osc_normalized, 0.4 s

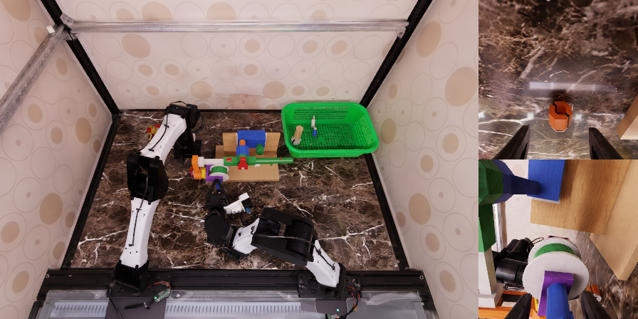R 297 57 122, 100 1 -1, 0 -15 -99, 44. L 438 177 56, -14 -2 -99, 4 -100 1, 52. Camera -89 -15 912, 53 0 -85, 0 -100 0

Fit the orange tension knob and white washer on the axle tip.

[-0.002, 0.003, 0.000, -0.002, 0.005, 0.000, 0.42, 0.000, 0.000, 0.000, 0.000, 0.000, 0.000, -0.15]
